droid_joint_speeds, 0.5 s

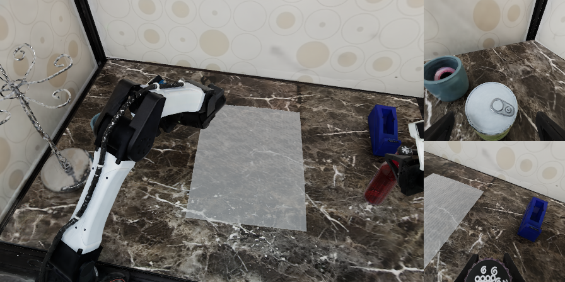R joints -22 68 41 -12 -39 -32, 341 -326 189, 80 36 -48, 45 -89 7, 30. L joints -24 140 105 -61 -70 -96, 468 285 79, 31 88 -35, 94 -34 -1, 95. Camera -117 0 754, 60 11 -80, 19 -98 1

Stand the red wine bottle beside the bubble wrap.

[0.00, 0.00, 0.00, 0.01, 0.00, 0.00, 1.00, 0.00, 0.00, 0.00, 0.01, 0.00, 0.00, 0.00]
